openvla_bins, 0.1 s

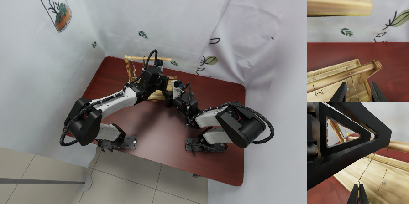R 58 -55 872, -64 -56 53, 76 -35 55, 2. L 58 -125 849, 51 -38 77, 86 27 -43, 34. Camera 862, -1 -46 -89

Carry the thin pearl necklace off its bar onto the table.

128 128 128 128 128 128 0 129 129 130 128 128 128 92
